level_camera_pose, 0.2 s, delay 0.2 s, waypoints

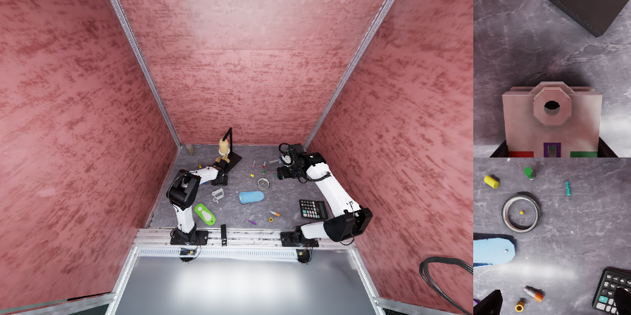R 295 649 411, -3 96 29, 99 0 12, 94. L -106 854 477, 1 97 26, 100 0 -4, 63. Camera 873, 1 77 64, 100 -1 0
R574662353497596529599500512094 L474714369501597526600500496063

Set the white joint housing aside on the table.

R565667361479590538598521502082 L478703366518596523598483496022
